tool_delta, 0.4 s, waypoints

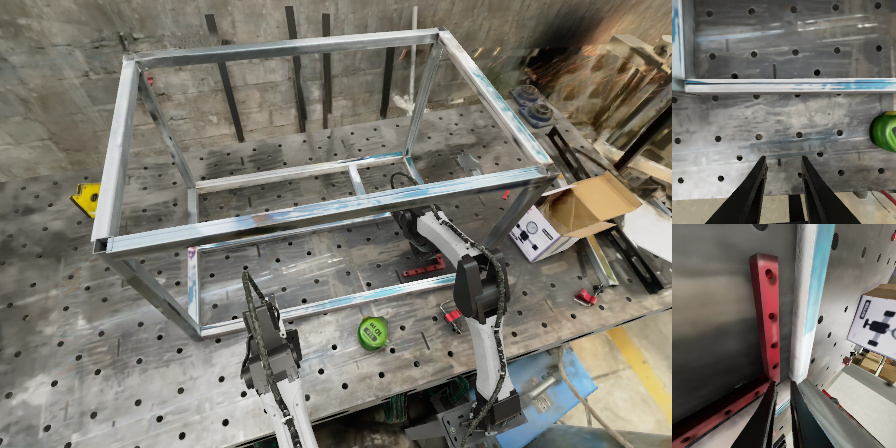R 345 904 505, 61 79 8, 77 -61 19, 15. L -106 806 206, -9 91 40, 97 0 23, 36. Camera 954, 3 83 55, 100 -3 0

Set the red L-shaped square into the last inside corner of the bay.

R501476528500497502499 L500500500500500500499
